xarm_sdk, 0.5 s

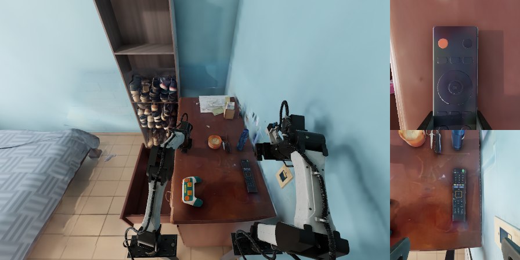R 270 -274 305, 45 1 -89, -3 -100 -2, 94. L 537 101 30, 39 -3 -92, -12 -99 -2, 39. Camera -96 43 839, 70 -1 -72, -2 -100 0
right.set_servo_cartesian([270.0, -274.4, 304.5, -178.7, -26.8, -2.2])
right.set_gripper_position(850)
left.set_servo_cartesian([537.4, 100.6, 29.8, -179.0, -23.2, -7.4])
left.set_gripper_position(352)

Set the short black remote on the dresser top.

right.set_servo_cartesian([269.9, -274.4, 304.6, -178.6, -26.8, -2.2])
left.set_servo_cartesian([543.8, 93.6, 17.0, -179.7, -24.3, -8.1])
left.set_gripper_position(251)
